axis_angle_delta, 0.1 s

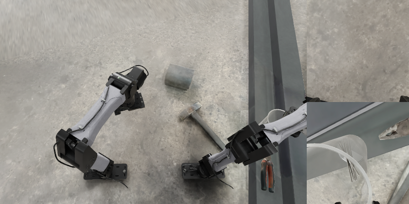R 134 -517 245, 9 -14 -99, -76 63 -16, 32. L 243 114 208, 15 6 -99, 30 -96 -1, 80. Camera -123 17 952, 47 -1 -88, -1 -100 1

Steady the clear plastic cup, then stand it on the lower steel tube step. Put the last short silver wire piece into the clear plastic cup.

right position: -2.3 2.2 2.0; rotation: -0.84 -0.51 -0.18 2.8; gripper: 7.2
left position: 0.0 0.0 0.0; gripper: 8.0
